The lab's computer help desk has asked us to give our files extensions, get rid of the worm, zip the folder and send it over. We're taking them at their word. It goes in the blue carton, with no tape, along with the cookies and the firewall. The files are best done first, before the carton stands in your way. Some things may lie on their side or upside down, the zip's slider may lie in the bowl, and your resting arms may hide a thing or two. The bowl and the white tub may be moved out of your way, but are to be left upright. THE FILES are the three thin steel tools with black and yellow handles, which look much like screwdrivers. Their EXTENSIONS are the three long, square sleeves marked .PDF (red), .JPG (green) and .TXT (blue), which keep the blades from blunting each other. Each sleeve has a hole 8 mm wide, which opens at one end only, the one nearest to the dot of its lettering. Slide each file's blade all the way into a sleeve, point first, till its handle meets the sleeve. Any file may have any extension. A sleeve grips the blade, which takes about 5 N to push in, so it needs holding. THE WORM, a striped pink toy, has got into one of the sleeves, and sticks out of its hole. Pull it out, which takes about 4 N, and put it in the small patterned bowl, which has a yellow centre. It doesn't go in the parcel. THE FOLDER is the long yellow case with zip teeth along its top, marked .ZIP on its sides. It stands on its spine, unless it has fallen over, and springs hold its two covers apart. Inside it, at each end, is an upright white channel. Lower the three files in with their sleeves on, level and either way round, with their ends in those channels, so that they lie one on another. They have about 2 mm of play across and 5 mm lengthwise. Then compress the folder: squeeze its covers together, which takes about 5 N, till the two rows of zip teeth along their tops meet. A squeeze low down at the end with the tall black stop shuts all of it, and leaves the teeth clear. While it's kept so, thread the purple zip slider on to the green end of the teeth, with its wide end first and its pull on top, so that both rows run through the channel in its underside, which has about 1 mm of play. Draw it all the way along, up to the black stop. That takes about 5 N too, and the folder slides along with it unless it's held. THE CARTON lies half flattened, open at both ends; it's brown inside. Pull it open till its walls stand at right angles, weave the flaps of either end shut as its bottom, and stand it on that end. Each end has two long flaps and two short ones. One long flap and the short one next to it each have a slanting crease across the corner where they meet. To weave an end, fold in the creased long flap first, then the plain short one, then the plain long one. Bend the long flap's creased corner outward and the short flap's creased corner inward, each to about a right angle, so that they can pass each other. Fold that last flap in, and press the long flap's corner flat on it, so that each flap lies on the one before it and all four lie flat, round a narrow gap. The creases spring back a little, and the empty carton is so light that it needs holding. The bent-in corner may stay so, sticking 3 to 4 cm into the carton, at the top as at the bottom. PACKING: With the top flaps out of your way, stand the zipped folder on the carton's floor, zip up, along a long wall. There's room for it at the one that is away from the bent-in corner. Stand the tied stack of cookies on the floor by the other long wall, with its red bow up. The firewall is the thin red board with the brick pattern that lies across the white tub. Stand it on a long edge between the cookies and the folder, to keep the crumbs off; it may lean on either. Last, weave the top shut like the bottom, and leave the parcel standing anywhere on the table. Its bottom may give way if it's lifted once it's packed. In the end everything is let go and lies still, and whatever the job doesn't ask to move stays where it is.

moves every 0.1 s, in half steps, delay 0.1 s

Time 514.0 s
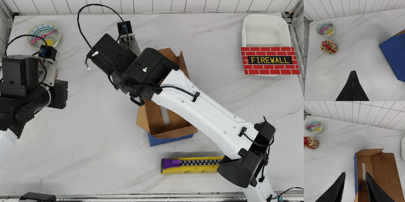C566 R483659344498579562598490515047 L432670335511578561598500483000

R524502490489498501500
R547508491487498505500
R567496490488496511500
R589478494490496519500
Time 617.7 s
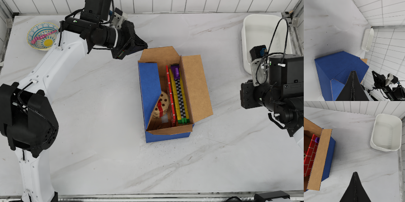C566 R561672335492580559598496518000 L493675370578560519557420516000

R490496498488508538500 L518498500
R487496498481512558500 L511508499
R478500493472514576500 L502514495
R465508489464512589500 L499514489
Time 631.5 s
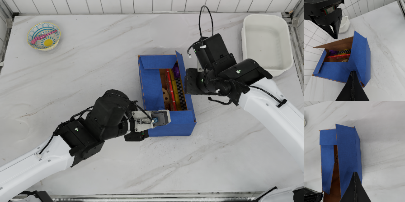C566 R523675340479590539598520506000 L498678322569559542518542411000

R500492500 L480484513
R500496500 L488468504
L491454500
L481424499
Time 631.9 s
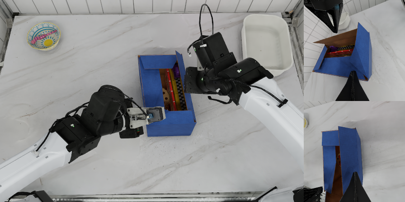C566 R523674340479589540598521506000 L495678323567562541518540410000

L470398495
L433410506488476495500
L403440513477452494500
L374486519461432496500
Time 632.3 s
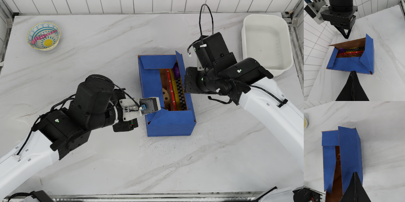C566 R523674340479589540598521506000 L490665325567559545523541412000

L363510527457420496500
L357514533458416493500
L357512533460412489500
L357508533464412487500
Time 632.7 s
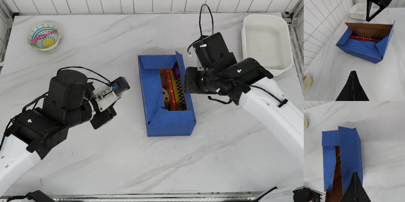C566 R523674340479589540598521506000 L469667329550566556555525421000

L359506529466412486500
L364500529471414484500
L370496528475416484500
L390498524478426484500
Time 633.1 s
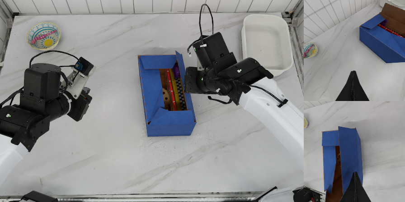C566 R523674340479589540598521506000 L450669332531573561582512445000

L407500520482436487500
L433498510486454491500
L451494506490466494500
L469490501495478496500
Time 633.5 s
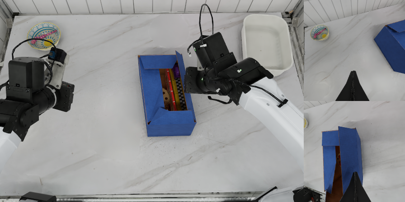C566 R523674340479589540598521506000 L437671335516577562596502473000

L479490500496484497500
L484490499497488499500
L486490499497490499500
L486488499497490499500
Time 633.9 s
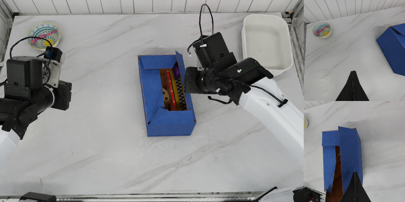C566 R523674340479589540598521506000 L435671335513578561598500478000

L486488499499492498500
L487488500500492500500
L487488500500492500500
L487488500500492500500
L487488500500492500500
L487488500500492500500
L487488500500492500500
L488488499500494500500
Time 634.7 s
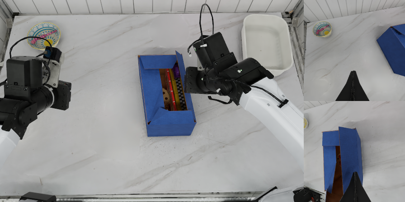C566 R523674340479589540598521506000 L434671335513578561598500480000

L493490499
L496496497
L498498496
hold
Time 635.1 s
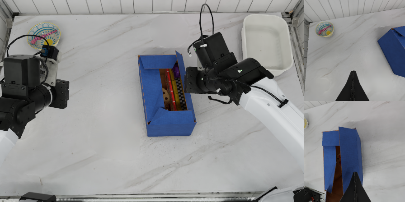C566 R523674340479589540598521506000 L433670335512578562598500482000

hold
hold
R503500505
R506500511
R508502516
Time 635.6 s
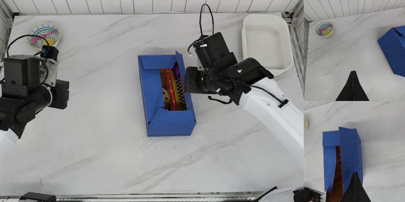C566 R523673341478589540598521506000 L433670335511578561598500482000

R509506518
R510510515
R508514511
R504518507
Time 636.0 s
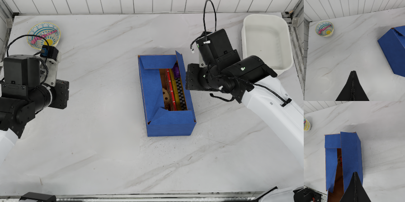C566 R523671342477588541597522506000 L433670335511578561598500482000

R503518505495498496500
R504520507495500496500
R504520507495500496500
R503520505495500496500
R503522505495500496500
R503522505495500496500
R503520505495500496500
R503520505494500497500
R503520505494500497500
R503522505494500497500
R503524505495500496500
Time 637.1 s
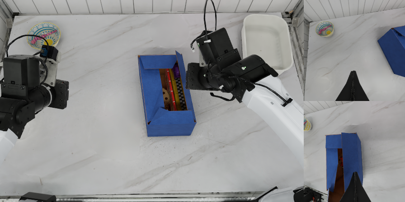C566 R523671342477588542597522507000 L433670335511578561598500482000

R505524504495500496500
R503524505495500496500
R507520505494500497500
R509514504494500497500
R509514504495500496500
R507516505
R497522504495500496500
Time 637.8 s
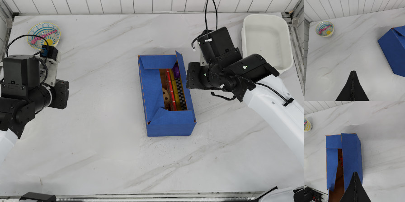C566 R524670342477588542597522506000 L433669335511578561598500482000

R488524502495500496500
R471528502495500496500
R459532499
R453536500
R455538505
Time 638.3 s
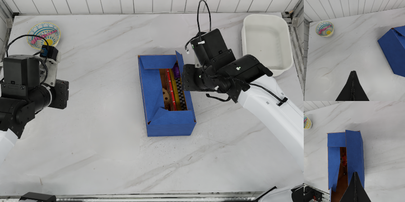C566 R521671341477589540597522508000 L433669335511578561598500482000

R461544512
R461550512
R467560511
R473570510
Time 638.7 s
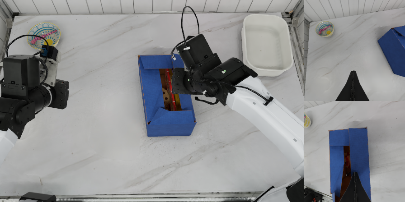C566 R514675340478589540597521508000 L433669335511578561598500482000

R481574508
R489572508
R494560506
R498548505495502496500
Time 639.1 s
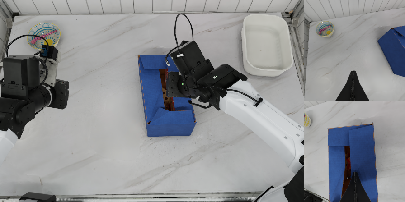C566 R511680341476588541597523508000 L433669335511578561598500482000

R499526503495502496500
R501510502494502494500
R501500502494502494500
R501492502495502496500
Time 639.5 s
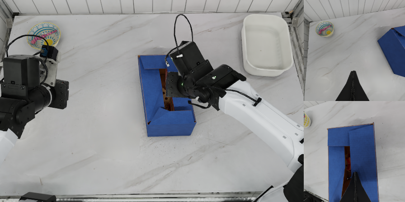C566 R511680341476588541597523507000 L433669335511578561598500482000

R502492499494502494500
R504494495494502492500
R506490490480508501500
R507490483469516510500
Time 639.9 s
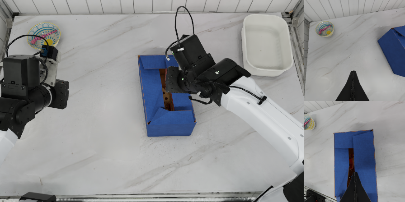C566 R510673342475587542597524507000 L433669335511578561598500482000

R507508474449528523500
R510530468431538532500
R513550461418546537500
R508554455411550540500
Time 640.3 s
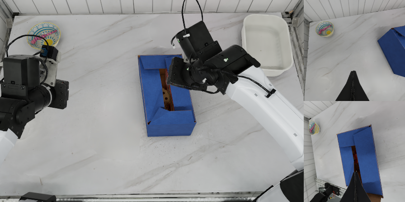C566 R510667341469589533594535494000 L433669335511578561598500482000

R501548450409552541500
R494540451407554542500
R494534454407554542500
R495532455406554541500
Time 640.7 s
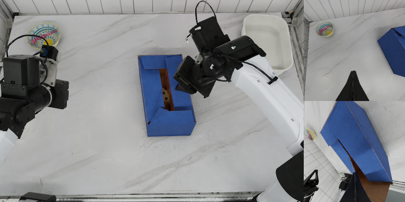C566 R513671337453588504576543451000 L433669335511578561598500482000

R496534454405554539500
R497538452400552537500
R495538453403548535500
R495534457407546533500
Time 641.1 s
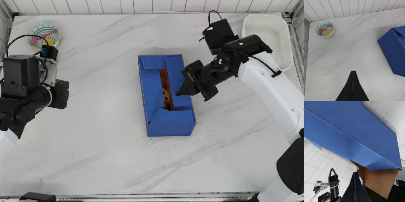C566 R514673334435575487551530419000 L433669335511578561598500482000

R495528464425536526500
R492520477442526519500
R493516488462516513500
R495518491472510508500
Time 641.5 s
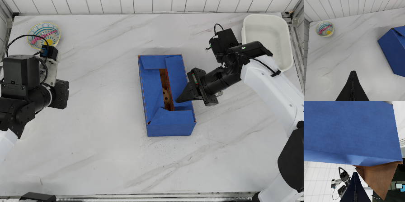C566 R514675331424562479533508406000 L433669335511578561598500482000

R500524491478506505500
R503524492481504503500
R504526491481502503500
R504526491482502500500
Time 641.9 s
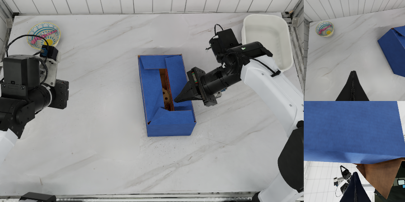C566 R513674331422559478531506405000 L433669335511578561598500482000

R504526491482502500500
R504528491482502500500
R504526491482502500500
R504528491482502500500
R504528491482502500500
R504528491482502500500
R504528491482502500500
R504528491482502500500
R504524491484502499500
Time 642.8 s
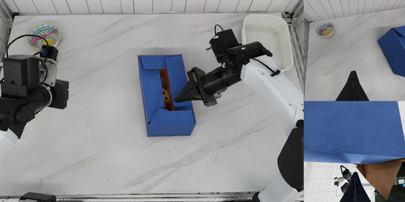C566 R513675331422558477531504405000 L433669335511578561598500482000

R503514492491502500500
R500502496
hold
R501494497
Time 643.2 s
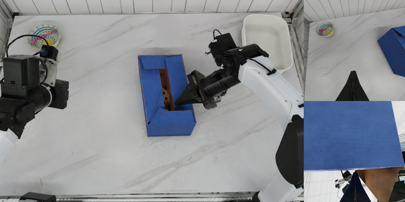C566 R514678330422557475530499405000 L433669335511578561598500482000

R501496497
R501496497
R501496497
R501494497
R502494499
R502494499
R500494500
R500494500
R500494500
R500486491
R501478481
R502478483
R500478487
R500476479
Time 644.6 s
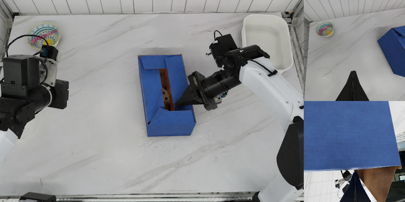C566 R514678329422557475529498404000 L433669335511578561598500482000

R499478469
R501474454
R501470445
R498470440
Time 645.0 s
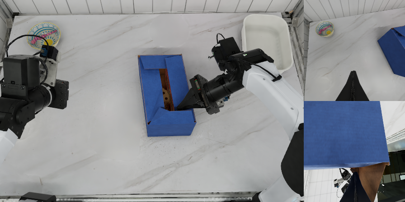C566 R515677325422557475528497404000 L433669335511578561598500482000

R494474438
R495486439
R494496442
R496500454
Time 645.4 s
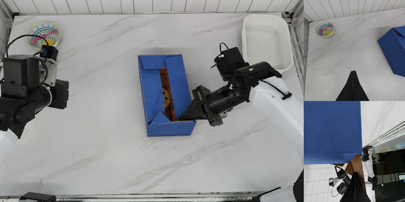C566 R516674316421557476528498404000 L433669335511578561598500482000

R495500464
R494498480
R495498487
R495488498
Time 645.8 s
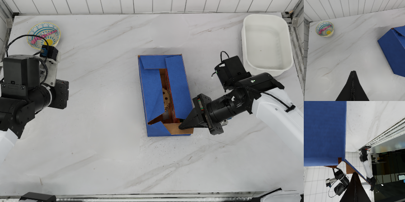C566 R516675312421556476528498404000 L433669335511578561598500482000

R495480507
R495476512
R494472519
R498466513
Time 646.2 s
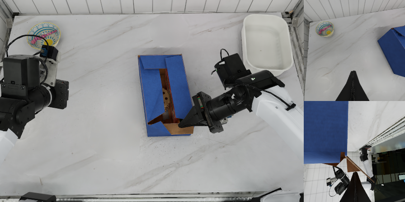C566 R515673313421556476528498404000 L433669335511578561598500482000

R498458505
R496460505519484492500
R490470507536472488500
R487502514559456478500
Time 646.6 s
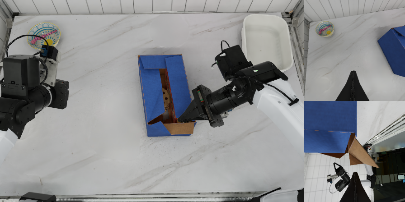C566 R514667315422557476530502405000 L433669335511578561598500482000

R485532515574444472500
R486550521584440467500
R487556532593438467500
R485552544599436468500
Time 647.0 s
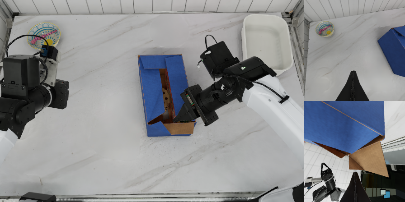C566 R510671314435572477555524420000 L433669335511578561598500482000

R485552549601434469500
R486554550603434468500
R485552553604436470500
R484536556598442475500
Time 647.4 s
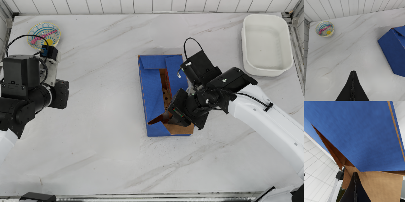C566 R507680314451587491580541457000 L433669335511578561598500482000

R486520555593448478500
R493516542570460479500
R495508537554470483500
R501500527536482488500
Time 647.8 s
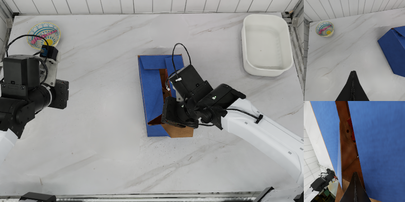C566 R504686317457590511590544495000 L433669335511578561598500482000

R502494521528490492500
R502492517521496493500
R504490516518498495500
R503490514516500496500
